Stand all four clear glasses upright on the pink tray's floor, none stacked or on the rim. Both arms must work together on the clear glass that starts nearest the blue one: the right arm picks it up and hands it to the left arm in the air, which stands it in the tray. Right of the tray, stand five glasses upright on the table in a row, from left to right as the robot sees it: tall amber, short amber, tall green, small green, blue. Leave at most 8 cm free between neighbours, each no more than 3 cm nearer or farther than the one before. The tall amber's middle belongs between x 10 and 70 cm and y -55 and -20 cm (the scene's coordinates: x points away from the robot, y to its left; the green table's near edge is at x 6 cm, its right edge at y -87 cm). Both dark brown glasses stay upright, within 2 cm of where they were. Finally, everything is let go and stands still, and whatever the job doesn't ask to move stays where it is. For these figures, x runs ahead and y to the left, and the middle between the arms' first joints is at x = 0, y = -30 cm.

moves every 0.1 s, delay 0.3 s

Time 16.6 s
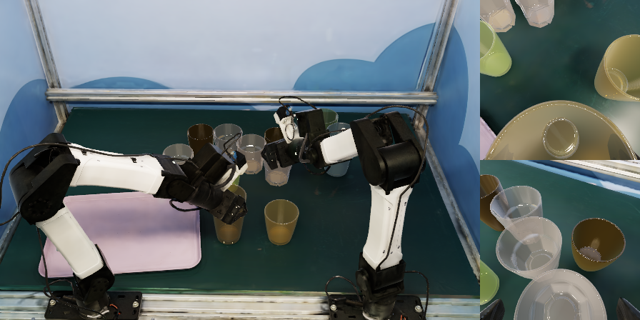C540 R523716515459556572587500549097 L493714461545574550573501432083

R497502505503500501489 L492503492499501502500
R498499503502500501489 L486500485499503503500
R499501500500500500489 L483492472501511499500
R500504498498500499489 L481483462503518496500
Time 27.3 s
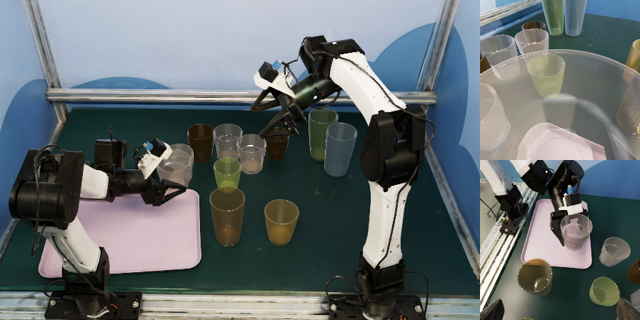C540 R506664476416553488484497599097 L458714481582535545548500412073

R506511502497501498500 L496513500502499499500
R506511502497501498500 L497512498501500499500
R506511502497501498500 L498507497
R506511502497501497500 L498505496
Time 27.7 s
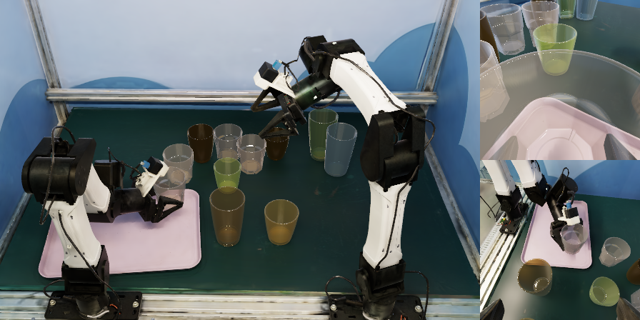C540 R506664476416553488484497599097 L456726481579536550554499416073

R506511502496501497500 L498502495
R505511501497501498500 L498503494
R504511501497500498500 L498505494497500499500
R504511501497500498500 L498505494497500499500
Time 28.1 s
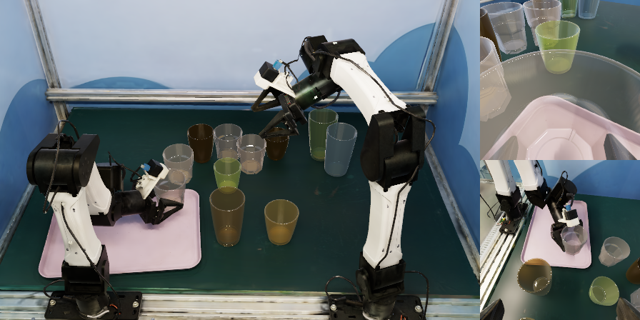C540 R506664477416553488484497599097 L456727482579535551554500416073

R504511501497500498500 L498505494497500499500
R504510501497500498500 L499505493497501499500
R504511501497501498500 L499505493497501499500
R504511501497501498500 L499505493497501499500
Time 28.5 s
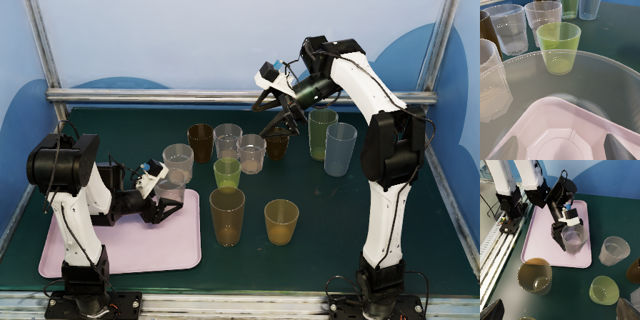C540 R506664477416553488484497599097 L455727482578534552555501416073

R504510501497501498500 L499505493497501499500
R504510501496501498500 L499505493497501499500
R504510501496501498500 L499505493497501499500
R504510501497501498500 L499505494497501499500
R503510501497501498500 L500503495498501499500
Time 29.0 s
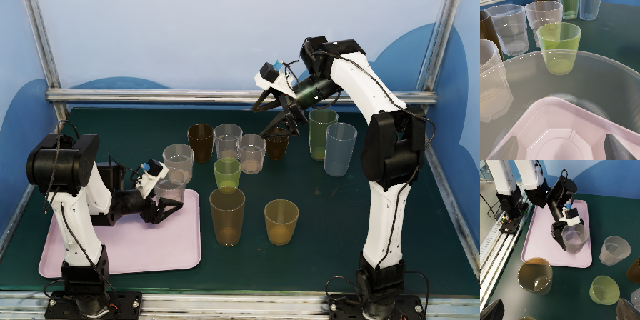C540 R506665477416553488484497599097 L455727482578534552555501416073

R503510501497501498500 L501502495
R504510501497501498500 L501502495
R504510500497500498500 L502501496
R503510500497500498500 L502501497
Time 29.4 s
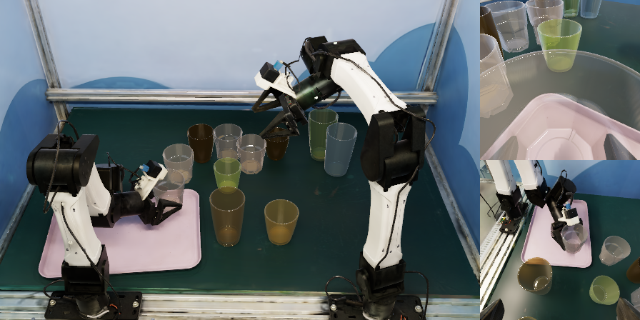C540 R506665477416553488484497599097 L455728481578535552555500417073

R503510501497501498500 L502501497
R503510501497501498500 L502501497
R503510501497501498500 L501500497
R504510500497500498500 L502500497
R504510500497500498500 L502500497
R503510501496501498500 L501500497
R500512513498507497500 L502506499501502499500
R497515525499514497500 L502512500502502499500
R496520531499523496500 L501518499501502499500
R497522534501530494500 L501515498501502499500
R497521533502536493500 L501505500503502499525
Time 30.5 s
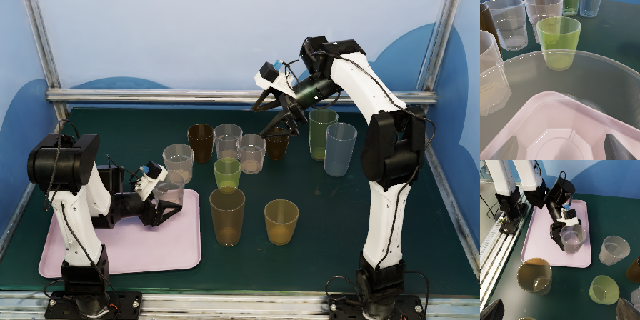C540 R506665478416553489486498599097 L455730481578536551555499417073

R495520535504540493500 L501503499501501499525
R495523539503543493500 L502505494498502500515
R496526543502546493500 L502508490495503500500
R497526545502547494500 L499506482491504499500
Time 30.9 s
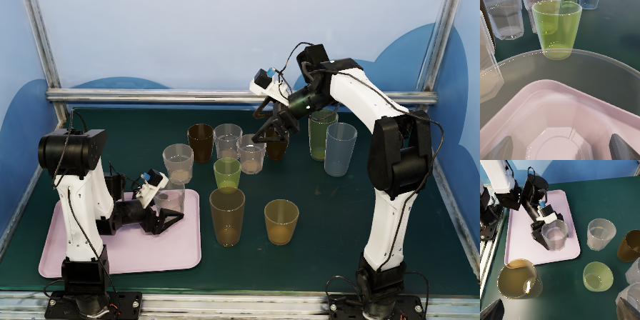C540 R504674483418557507510503599097 L455735481579535551555498416090

R499525544502548495500 L495503474488505499500
R501522542502548495500 L487491468487504500500
R502521542502549496500 L483483463487504500500
R501525541501548495500 L478467467489503502500
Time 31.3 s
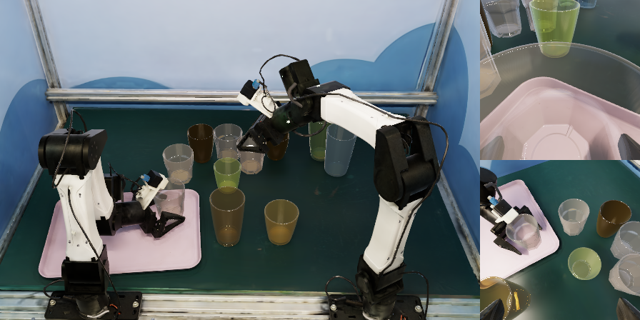C540 R500685489431565530544505590097 L454735479579536549554496416097

R501532539499548495500 L476458471490503504500
R498529538500544496500 L481457477491503505500
R495519539504541498500 L486461477490503506500
R494512536506534499500 L494475474487504504500
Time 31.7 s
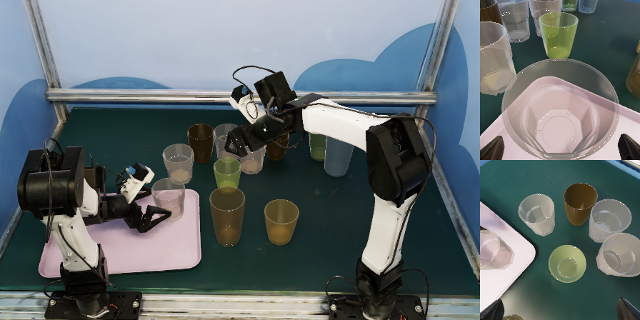C540 R497693495451572550574504567097 L446724476577538551556498417097

R494512531507528500500 L499488474486504502500
R498514524507521499500 L500495478487503501500
R501515519506516499500 L499494484491502502500
R502510516507511499500 L500494489494501501500
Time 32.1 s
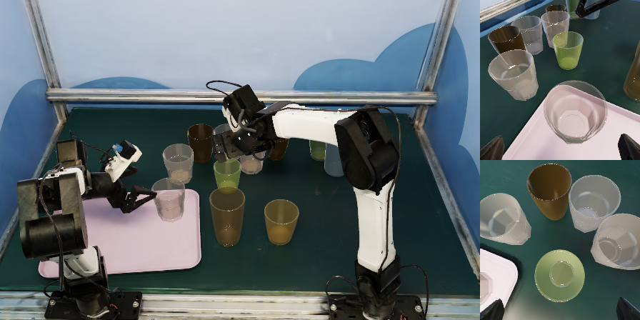C540 R492704501471576558591503541097 L440708475574543552556505417097

R503506515507509499500 L500497491496501501500
R503502514508507499500 L500499492496500501500
R504501512507506498500 L500499494497500501500
R505501511507506498500 L500498495
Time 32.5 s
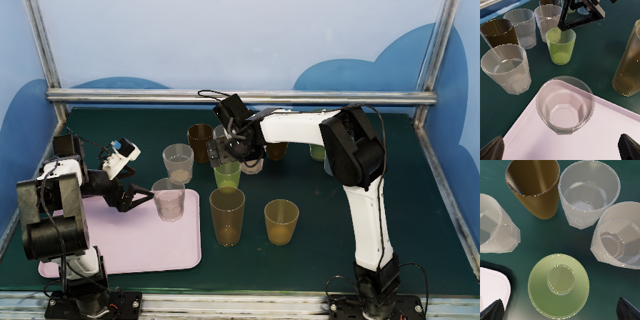C540 R491711503478578559595503532097 L439707472574547548554500416097

R506501511506505498500 L500498495
R506502511506505497500 L500498495
R506502510506505497500 L500498495
R506502510506505497500 L501498495
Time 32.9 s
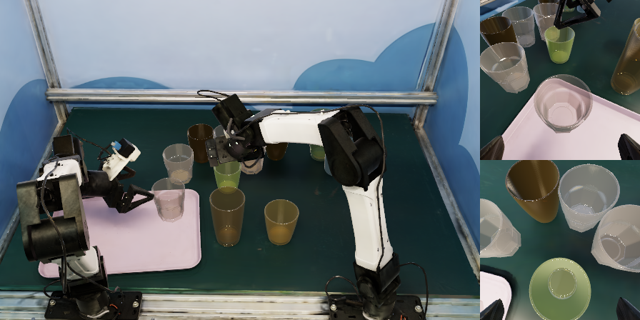C540 R490711504478577560595504531097 L439707472574548548555500416097

R506502510506505497500 L500498495
R506502510506505497500 L500498495
R506502510506505497500 L500499495
R506503509505505497500 L500498495
R506502506504504498500 L501499495
R505502503502503498500 L501499495
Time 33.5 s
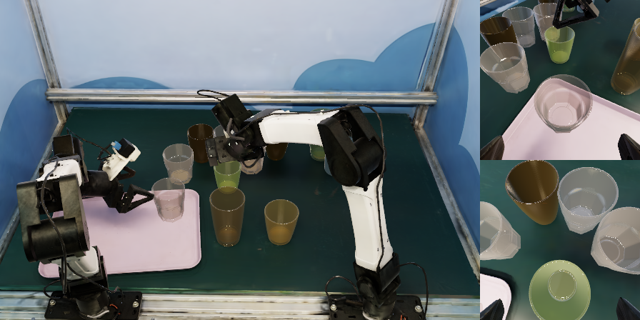C540 R490710505478576562595503530097 L439707472574548548555500416097

R504501502 L500498495
R503500501 L500498495
R503500501 L501498495
R502500501 L501499495
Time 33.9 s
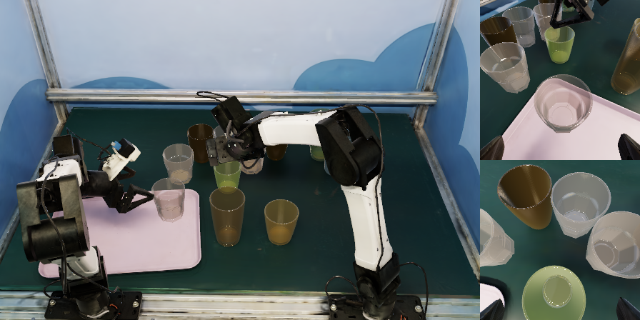C540 R491711506481574564596501528097 L439707472574548548555500416097

R502500501 L500498496
R502500501 L500499496
R502500501 L500499496
R502500501 L500499496
R502500501 L501499495
L501499495
L500498496
L500498497
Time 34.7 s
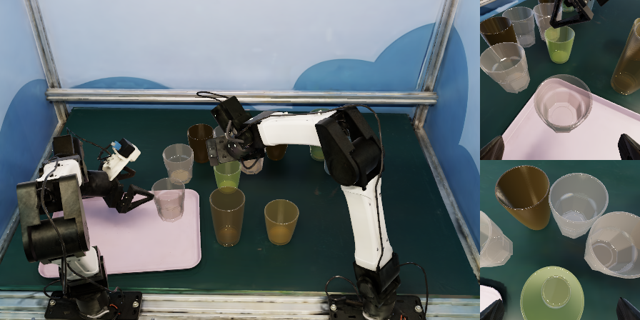C540 R491711507482574565596500527097 L439707472574548548555500416097

L500498497
L500498497
L500498497
R494504502501499501500 L500498498
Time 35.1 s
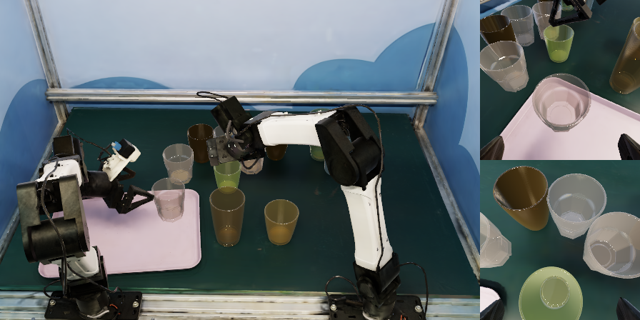C540 R492711507483574565596500526097 L439707471574548547555499416097

R488508505502499502500 L500498498
R487520505502499502500 L500497498
R488528505 L500498498
R493529504 L500497498
R496528503501500501500 L500498497
R497521504 L498498500497498500500
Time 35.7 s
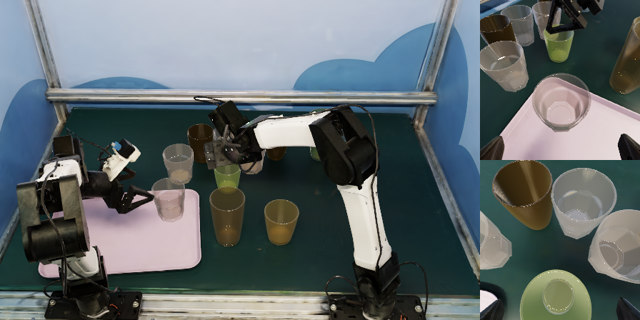C540 R489715508482574565596500527097 L439707471574549547554499416097

R497516504 L495499503497495501500
R499513503501500501494 L493498511496490503500
R500512502500500501494 L492498518495485504500
R500508501500500501489 L496495528494479506500
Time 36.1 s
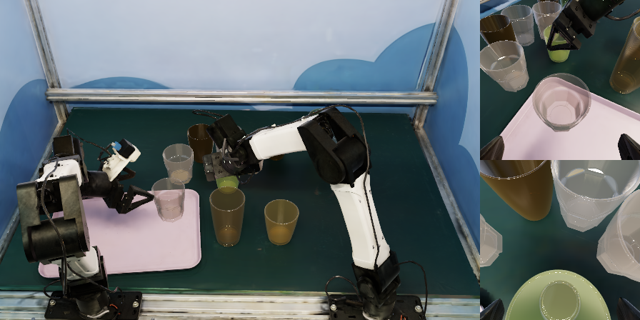C540 R488725508483574565596499527097 L439707471573549547555499416097

R501505501500500501489 L501494536493475507500
R502505499500500500489 L506490547492471508500
R504506498499500499489 L507486557492467508500
R506498496498499498489 L508483565492465508500
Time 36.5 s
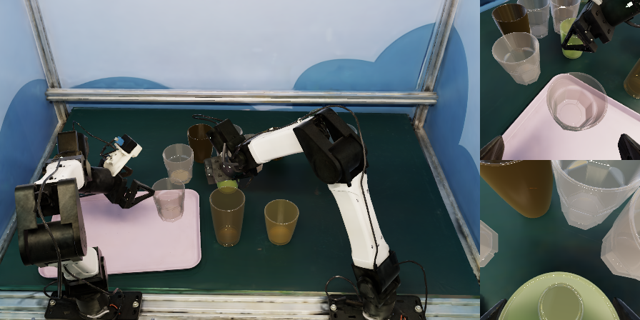C540 R488728508482574565596499527086 L439708476565555553565497424097

R507488495498499497489 L508483567492464507500
R512469493498499498489 L509481567494467506500
R517449490499499499494 L510480565496471505500
R529433486501499501494 L508490550498477504500
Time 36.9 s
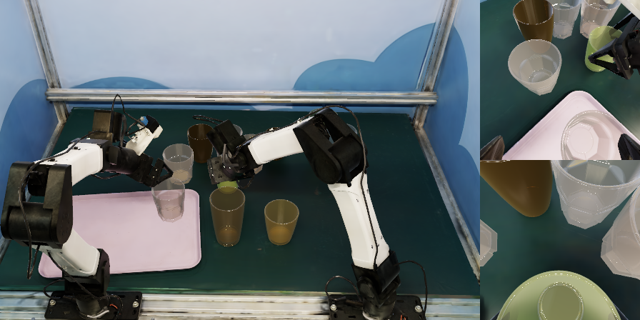C540 R488729508482574565596499527072 L447706491547566558580497440097

R537420485503498503494 L507501536498482503500
R555430478503499503504 L502513518497487502500
R570451470 L501517511498492502500
R579477462499500499500 L501512507500495501500
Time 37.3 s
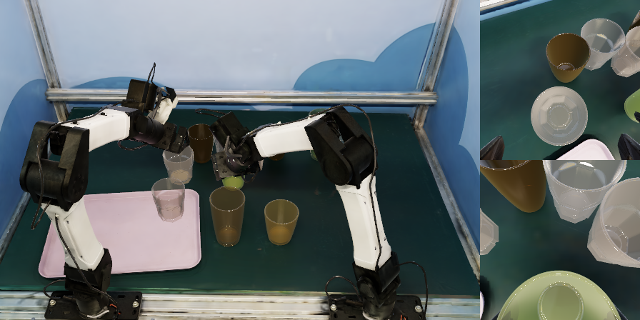C540 R493719504484576563596498527072 L453701510530570565591499459097

R579489460498500499500 L502509505501497501500
R576500459498500500500 L503506503
R572505459499500500500 L502506501
R569512457498499500500 L501505500
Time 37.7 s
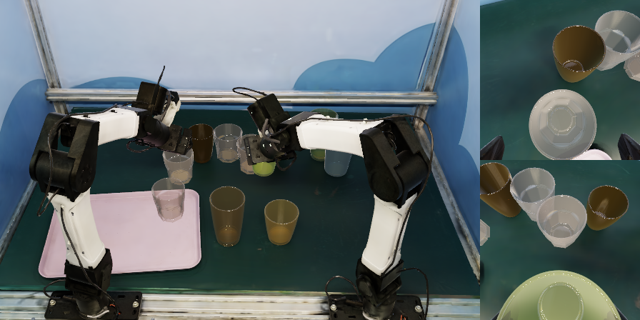C540 R515703496485573566597499523072 L454707513524573564594499466097

R566517456498498500500 L501504500
R563519457498496501500 L501505500
R560519458499494501500 L501505500
R559517462501496501500 L501505500
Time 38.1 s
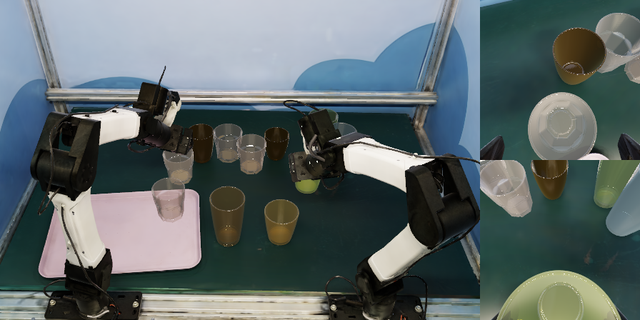C540 R542706482490575566599499516072 L454707514524573564594499466097

R558516466503498500500 L501505499
R548517473503500500500 L501504499
R537517479502499500500 L501504499
R515520487501495501500 L500503500
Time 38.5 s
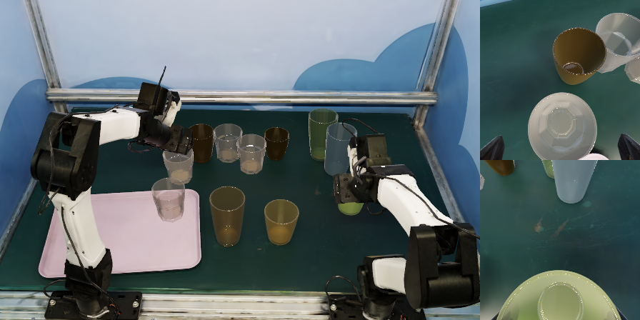C540 R568711469497574567600499506072 L454707514524573564594499466097

R501520493502492502500 L500503500
R491517498502491502500 L500503500
R490511501504492501500 L500503500
R493501504505494501500 L500503500
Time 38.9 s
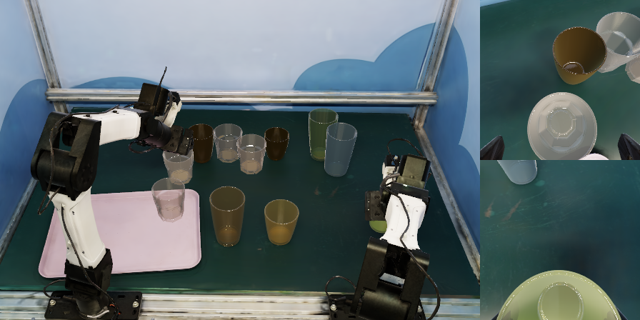C540 R584718461505575566600498495072 L454708514524573564594499466097

R495497505505495501500 L501503499
R495494506505495501500 L501502499
R495494505505495501500
R495495505505496501500
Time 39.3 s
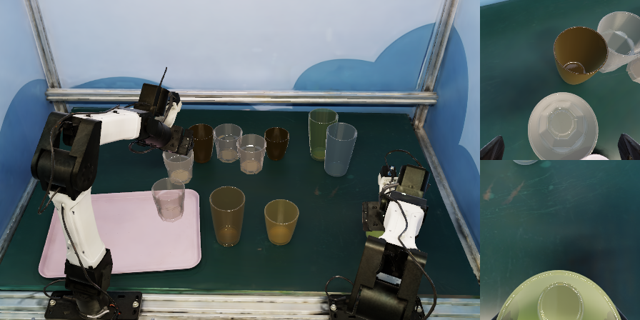C540 R582724459501576565600499499072 L454708514523573564594499467097

R495495504504496501500
R495495504504496501500
R495496504504496501500
R495496504504496501500
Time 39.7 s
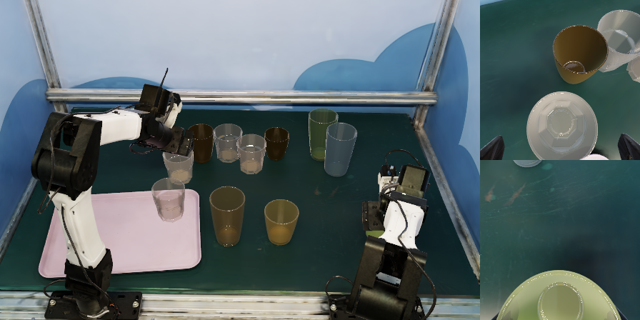C540 R582723460501576565600499499072 L454708514523573564594500467097

R496496504504496501500
R495496504504496501500
R495496504504496501500
R495496504504496501500
R495496503504496501500
R495496503504496501500
R495496503504496501500
R495496503504496501500
R495496503504496501500
R496497503503497501500
R497498502502498501500
R498499502
hold
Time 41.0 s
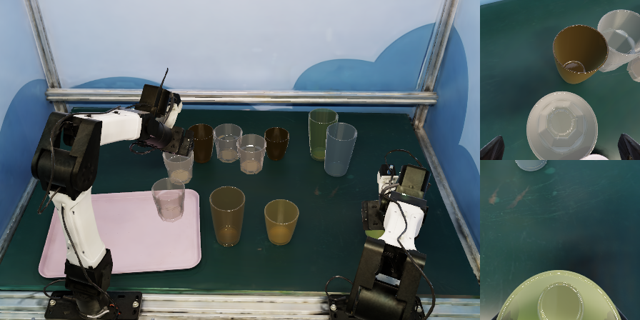C540 R582723460500574567600499501072 L454708514523573564594500467097

hold
hold
hold
R500505501 L503503507503500499500
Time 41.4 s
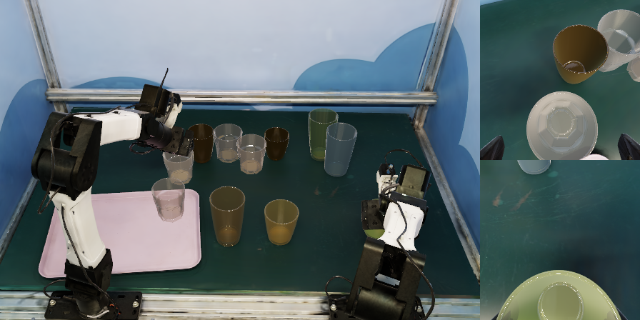C540 R581722461499573568600499502072 L454708514523573564594500467097

R501510503502500500500 L505507514505500498500
R500515502 L506523515503500499500
R500517500500500500500 L505534514
R501513501 L504535510501500500500
R501510501499500500500 L502530508501500500500
